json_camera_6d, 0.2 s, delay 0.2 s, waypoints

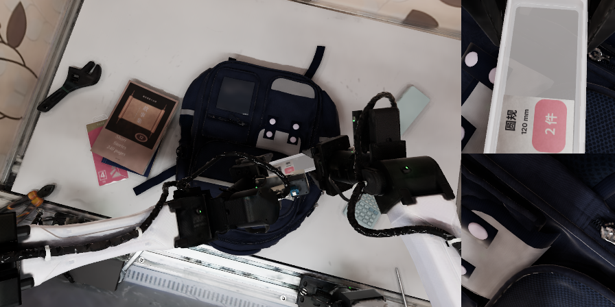R 171 16 628, -35 -7 93, 26 95 17, 39. L 88 40 623, 59 -36 72, 33 93 19, 65. Camera 749, 0 -17 -99
{"right": {"position": [0.171, 0.016, 0.628], "rotation": [0.900, -0.304, 0.313, 0.262, 0.950, 0.171], "gripper": 0.039}, "left": {"position": [0.088, 0.040, 0.623], "rotation": [0.738, -0.126, -0.663, 0.328, 0.925, 0.190], "gripper": 0.065}}

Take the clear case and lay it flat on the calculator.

{"right": {"position": [0.174, 0.015, 0.626], "rotation": [0.900, -0.301, 0.314, 0.257, 0.950, 0.176], "gripper": 0.035}, "left": {"position": [0.064, 0.051, 0.598], "rotation": [0.736, -0.130, -0.665, 0.331, 0.925, 0.185], "gripper": 0.065}}
